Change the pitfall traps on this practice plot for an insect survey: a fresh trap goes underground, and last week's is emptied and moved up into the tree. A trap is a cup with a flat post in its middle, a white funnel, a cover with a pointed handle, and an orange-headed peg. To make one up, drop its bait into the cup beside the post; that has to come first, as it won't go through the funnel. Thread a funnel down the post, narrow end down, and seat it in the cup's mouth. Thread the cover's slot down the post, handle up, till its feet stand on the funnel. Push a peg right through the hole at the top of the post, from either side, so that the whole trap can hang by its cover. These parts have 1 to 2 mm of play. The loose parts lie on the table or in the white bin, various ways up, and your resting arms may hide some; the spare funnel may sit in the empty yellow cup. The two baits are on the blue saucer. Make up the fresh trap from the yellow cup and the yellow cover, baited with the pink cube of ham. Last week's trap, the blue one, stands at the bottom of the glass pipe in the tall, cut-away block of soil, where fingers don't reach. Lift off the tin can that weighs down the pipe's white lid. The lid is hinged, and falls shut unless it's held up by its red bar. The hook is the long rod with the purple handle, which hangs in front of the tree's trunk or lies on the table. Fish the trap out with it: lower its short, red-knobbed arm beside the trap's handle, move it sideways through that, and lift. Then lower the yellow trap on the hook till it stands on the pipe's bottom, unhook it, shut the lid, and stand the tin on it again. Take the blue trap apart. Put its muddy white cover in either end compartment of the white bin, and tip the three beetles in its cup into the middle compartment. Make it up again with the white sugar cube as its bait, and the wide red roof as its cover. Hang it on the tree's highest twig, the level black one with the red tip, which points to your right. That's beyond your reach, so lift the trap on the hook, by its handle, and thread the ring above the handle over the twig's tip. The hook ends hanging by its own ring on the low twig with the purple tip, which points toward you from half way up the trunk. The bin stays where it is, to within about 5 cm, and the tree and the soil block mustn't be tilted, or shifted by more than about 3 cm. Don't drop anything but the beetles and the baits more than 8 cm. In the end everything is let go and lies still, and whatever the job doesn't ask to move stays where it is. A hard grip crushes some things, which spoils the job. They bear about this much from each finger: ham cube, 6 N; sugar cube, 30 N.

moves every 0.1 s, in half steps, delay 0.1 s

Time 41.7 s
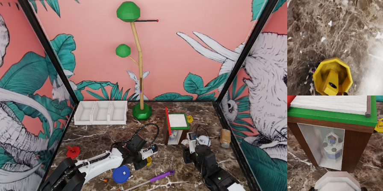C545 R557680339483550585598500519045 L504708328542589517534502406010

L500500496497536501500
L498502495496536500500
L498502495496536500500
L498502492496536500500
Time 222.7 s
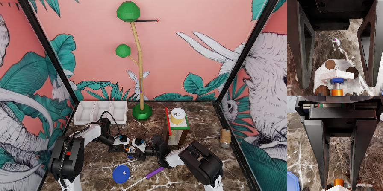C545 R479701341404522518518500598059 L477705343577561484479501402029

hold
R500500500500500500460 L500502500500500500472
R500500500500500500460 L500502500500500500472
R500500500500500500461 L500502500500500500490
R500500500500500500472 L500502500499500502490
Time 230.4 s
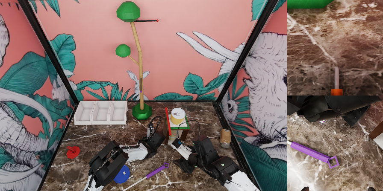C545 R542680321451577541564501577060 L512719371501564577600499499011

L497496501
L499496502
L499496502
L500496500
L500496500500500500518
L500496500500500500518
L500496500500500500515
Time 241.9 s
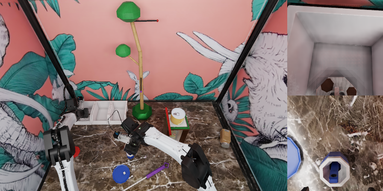C545 R481698341468594510531500595060 L393709416495574567600500508004

L505496507
L504496505
L504494505
L503496502
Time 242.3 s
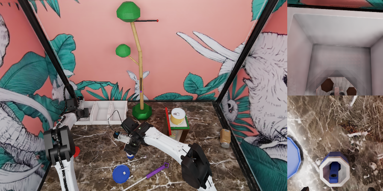C545 R481698341468594510531500595060 L394709417495573568600500507004

hold
hold
hold
hold
R496514500502496504500 L498500499500500500525
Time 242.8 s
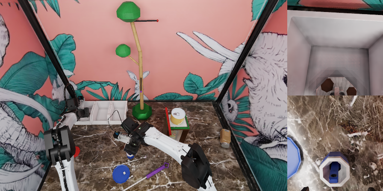C545 R481698341468594510531500595060 L394709417496573568600500507004

R490528501504492505500 L498500499500500500525
R492540498502492504500 L498500499500500500518
R497546494501494503500
R497544494
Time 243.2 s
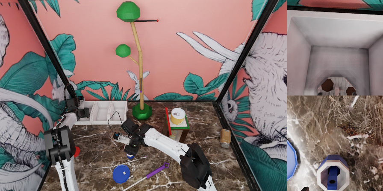C545 R481701342467594511529499596060 L394709417496573568600500507028

R497544494
R498540492497496501500 L500484488
R500544491 L502468476497500498500
R503538490 L503444463
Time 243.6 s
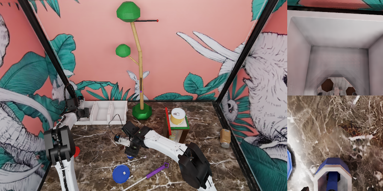C545 R480706342466593512529498596060 L394709417496573568600500506028

R504536489495498497500 L507420451494500499500
R503526490 L508388445
R501522489 L507372444
R503522490 L502378448500500500500
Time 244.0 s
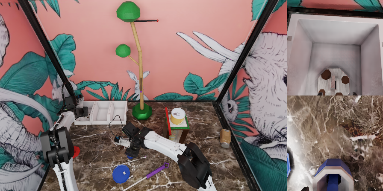C545 R481708342466593512528498596060 L395703414497574567600499506028

R503522490 L498390455502500501500
R503522490 L495426468
R502518492 L496452475
R501510494 L497470480
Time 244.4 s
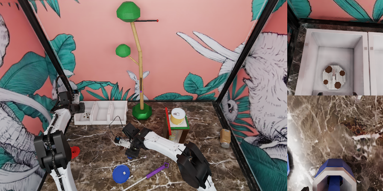C545 R481710341467594510528499596060 L396687410496573569600499506028

L497474480
L497472485
R498494499 L497470485
R498494499 L495470488
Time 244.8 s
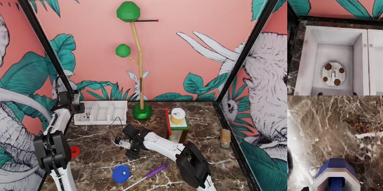C545 R481711340467594509528500596060 L396687408497574567600498506028

R498494499 L498474492
R500494500 L498486496
R499494502
R499494502 L500508500
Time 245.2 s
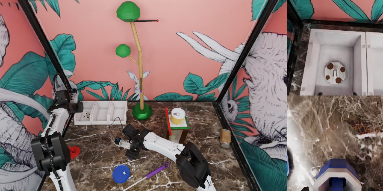C545 R481711340467594509528500596060 L395682407496573568600499507028

R499496502 L502506501
R499496502 L501506503
R499496502 L501506503
R499494502 L499506502
R499496502 L501506503
R499496502 L501506503
R499496502 L499506502
R499496502 L499506502
R499496502500500500460 L499506502
R499496502500500500460 L499506502
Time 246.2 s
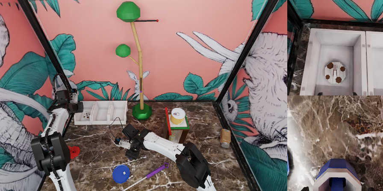C545 R481711340467594509528500596053 L395682407496573568600500506028

R499496502500500500460 L501506503
R500498500500500500460 L499504502
R503500499500500500460 L499504502
L499504502
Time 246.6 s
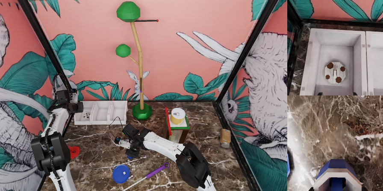C545 R481711340467594509528500596045 L395683407496573568600500506028

L500506500
L500504500
L500506500
L500506500
L500504500
L500504500
L500506500
L500504500
L500504500
hold
R499496502
R499496502
R504484498498500499490 L529514473482490495536
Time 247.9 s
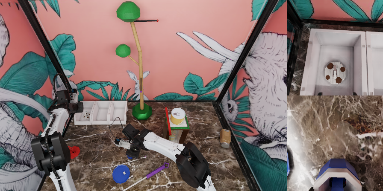C545 R481711340467594509528500596045 L395683407496573568600500506028

R507470495498500496490 L556524447462482490536
R509450492 L600526412441474483519
R508432493498500496490 L639516393429470478500
R500414500502500501490 L653506389429468478500
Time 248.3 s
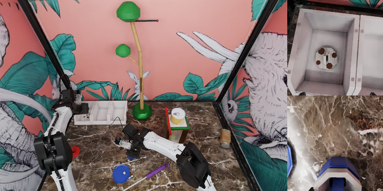C545 R482710339469595507528501596045 L401685403496581559599497511064

R494404506504500505490 L649506387429466480500
R506410501504504505490 L632518384431466484500
R519420495502506504490 L622526383433466488500
R552436490511516513490 L617532375435468489500
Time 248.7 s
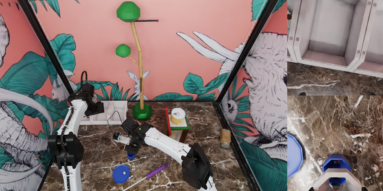C545 R481698340467594510527500596045 L428683394503593537597489520064

R577448491521526524490 L617532375440470489500
R614464486525538528490 L614536369442472488500
R623462506531546534490 L611540361442472488500
R626462521537556540490 L608546350441474487500
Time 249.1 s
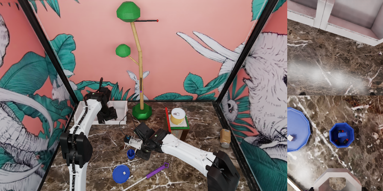C545 R498692332462591517537497593045 L452689378508599509594490533064

R629466527537560540490 L607534347443474486500
R631468528537562540490 L605518352450476487500
R633468529538562542490 L604504361457478487500
R636466531541564542490 L586496381464484491500
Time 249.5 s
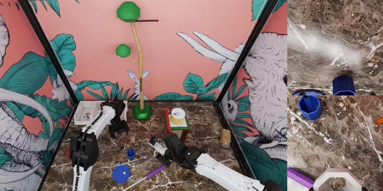C545 R523690329456580541562493579045 L470702358514597481591495542064

R639464531541564542490 L568496396469488494500
R630454555544562541490 L535486430480490498500
R621448578545560542490 L512476454487490502500
R591468586532548532490 L499466474495492502500
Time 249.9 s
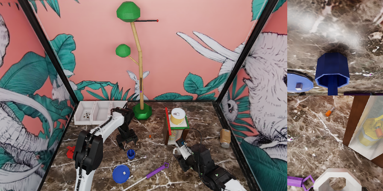C545 R549688332462562569585494552045 L481706345518593469589498545064

R565488583519536523490 L495464476496494502500
R528488560513518514490 L492464477496496502500
R508484539512508511490 L491464476495496504500
R498478524511504509490 L491470476495496504500
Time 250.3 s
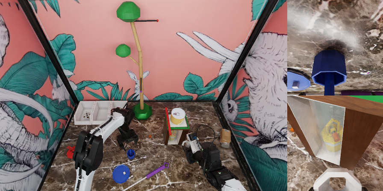C545 R560689341472554579594498535045 L482705345519593470588497547064

R499482518509504508490 L490482478493498505500
R501488514506504506490 L491494483493500505500
R501490514504504505490 L493504489494500503500
R502494513503504502490 L496506495
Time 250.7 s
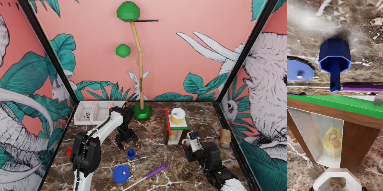C545 R559687343471551581594499534045 L481701342519593468588499548064

R502496508 L498506499
R502494505 L500506500
R502496504 L500506500
L499506502
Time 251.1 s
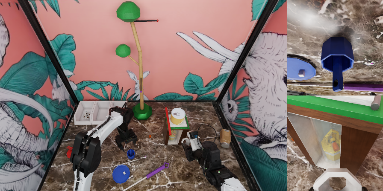C545 R559686344471550582594500534045 L480701342518593467588500548064

L501504503
L501504503
L501504503
L501504503
L501504503
L501504503
L506524501
L512544500503498499500
L512556495
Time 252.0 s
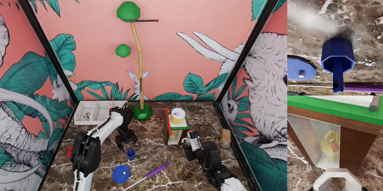C545 R559686344471550582594500533045 L480703342518593467588500548064

L515554497
L516536504
L514530508
L511530504
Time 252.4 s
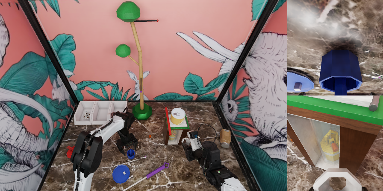C545 R559686344471550582594500533045 L481709340518593467587501549064

L511530501
L509524500
L509522500
L508524498
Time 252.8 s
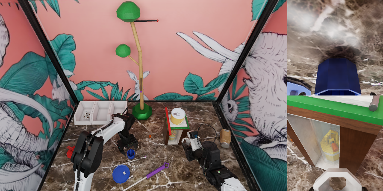C545 R559686344471550582594500533045 L481712340519593469587499549064

L507528495
L507530492496500500500
L507526492
L507518495
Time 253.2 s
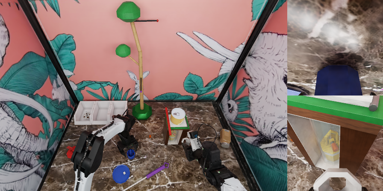C545 R559686344471550582594500533045 L481715340519593469587499549064

L507512495
L508510498
L506508497
L507508495
L506508497
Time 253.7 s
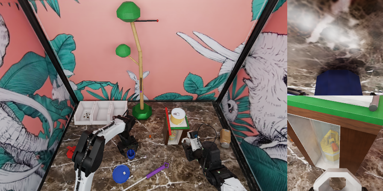C545 R559686344471550582594500533045 L482716340519593468587499549064

L504504498
L501502498
hold
hold
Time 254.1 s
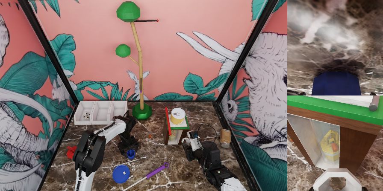C545 R559686344471550582594500533045 L482717339519593467587499549064

L500500500500500500460
L500500500500500500460
L500500500500500500460
L500500500500500500460
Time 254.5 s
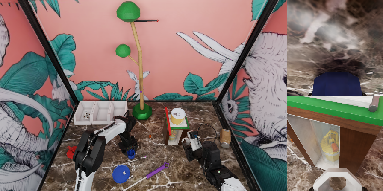C545 R559686344471550582594500533045 L482717339519593467587499549045

L500500500499500502460
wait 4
L495470497
L490442494497502505490
L462422538516512509490
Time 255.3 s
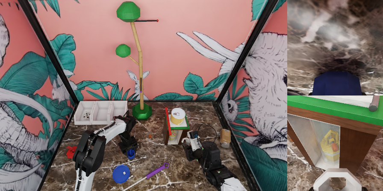C545 R559686344471550582594500533045 L482716339519592466587500549046

L436412581536522514490
L413416612548528516490
L397420625552528518490
L393426635555528517490
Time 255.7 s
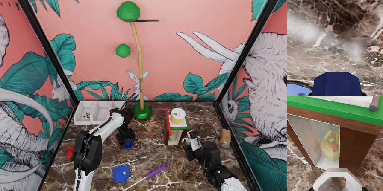C545 R559686344471550582594500533045 L477706351513597479590497543046

L399434638556530518490
L402442640556532518490
L405450646556532518490
L406450654561530518490
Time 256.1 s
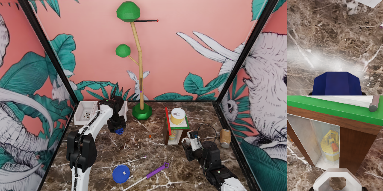C545 R559686344471550582594500533045 L462696371507600503594493532046

L405446660563530519490
L405438662564530520490
L405430667566528521490
L406428665568528522490
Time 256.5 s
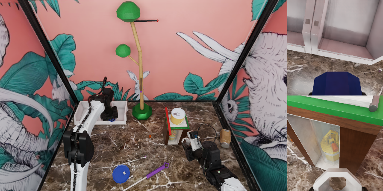C545 R559686344471550582594500533045 L449691391503596527598491520046

L405424662568528522490
L404434669573524521490
L406442677579522519490
L422448654591516517490
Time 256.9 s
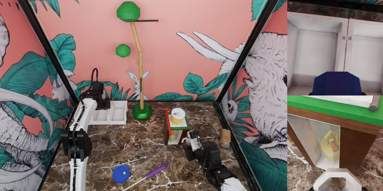C545 R559686344471550582594500533045 L434687413500586550600495508046

L439444636604512515490
L467422587608510513490
L482358568620508511490
L492314551623506510490
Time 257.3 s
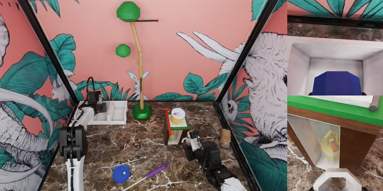C545 R559686344471550582594500533045 L425705422499574567600497505046

L493300537621504509490
L492310530610502509490
L492332526596502509490
L493344521587502508490
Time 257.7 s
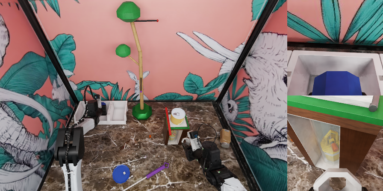C545 R559686344471550582594500533045 L426700423499547588600497502046

L492352514581502507490
L494364506577500507490
L495378502573500505490
L493396496570500506490
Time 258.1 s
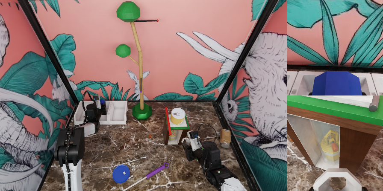C545 R559686344471550582594500533045 L426692424499524597600498501046

L492416493566500505490
L494428487562500505490
L495428484562500505490
L495436485555500504490
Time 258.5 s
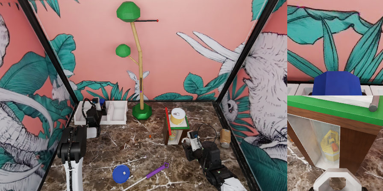C545 R559686344471550582594500533045 L426691424499504600600498501046

L494448487549500503490
L495448488540500502490
L495440488533500503490
L494442490528498504490
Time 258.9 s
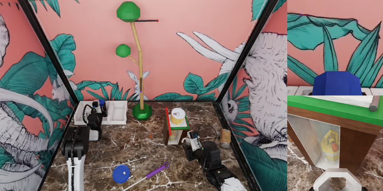C545 R559686344471550582594500533045 L426691424499492600600498500046

L493444492523498504490
L493446492523498504490
L493448492521498503490
L495452493521498503490
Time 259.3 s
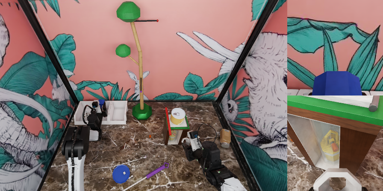C545 R559686344471550582594500533045 L426690423499489599600498500046

L494460494517500503490
L494468494512500502490
L495480497508500502490
L497488498
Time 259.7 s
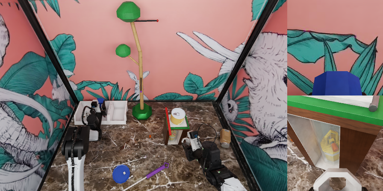C545 R559686344471550582594500533045 L425686423499482598600498500046

L500494500
hold
hold
hold
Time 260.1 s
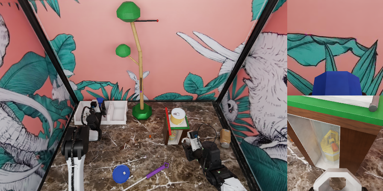C545 R559686344471550582594500533045 L425684422499480598600499501046

L499526506463500500490
L500556509429500499490
L500540496405498497490
L502508476400496498490
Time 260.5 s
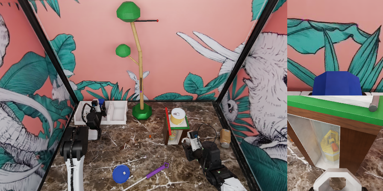C545 R559686344471550582594500533045 L425690424500498600600499500046

L509494432396492496490
L515502393392488496490
L520526351383484496490
L533538328379484494490
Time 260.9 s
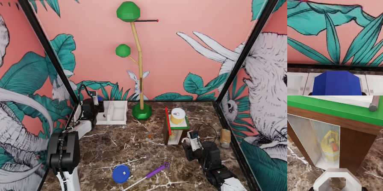C545 R559686344471550582594500533045 L425681417498539592600499503046

L536522355400486494490
L531494384424488496490
L515490417450490499490
L503498437468490500490
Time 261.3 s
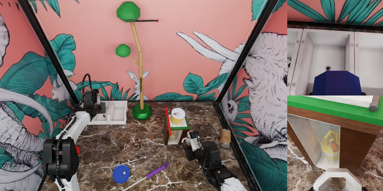C545 R559686344471550582594500533045 L431680405497570572600498506046

L496512450477490501490
L497504464486492501490
L498494476493492501490
L497490480496494502490
